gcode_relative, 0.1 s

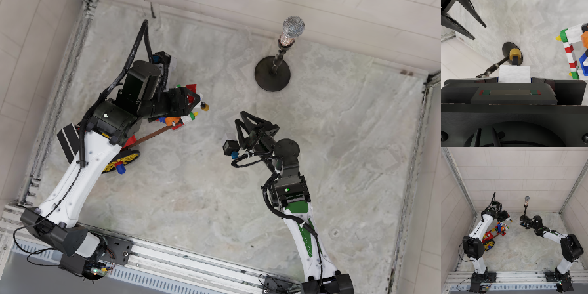R 441 -22 209, 61 73 -30, -63 23 -74, 29. L 446 118 261, 45 -54 -72, -7 78 -63, 44. Camera 236 -15 1139, 13 3 -99, 24 -97 0

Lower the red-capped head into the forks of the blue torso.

T1 G91 G1 X0.2 Y0.1 Z-0.3 A0.0 B0.0 C0.0 S28.9
T2 G91 G1 X-1.8 Y7.0 Z3.9 A3.5 B-2.0 C-4.9 S31.2
